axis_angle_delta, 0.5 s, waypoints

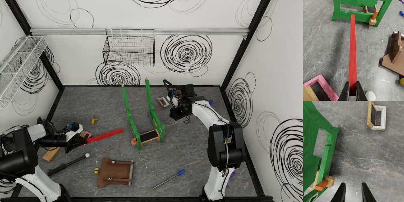R 426 -183 117, 36 35 -86, 55 -83 -11, 24. L 288 280 75, 26 -80 -55, -91 -39 13, 11. Camera -125 -53 897, 64 -1 -77, -1 -100 1

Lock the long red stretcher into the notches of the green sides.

right position: 0.5 -0.2 -0.1; rotation: -0.63 -0.53 -0.56 1.9; gripper: 2.4
left position: 3.7 -1.8 0.4; rotation: 0.00 -0.99 -0.11 8.7; gripper: 0.0
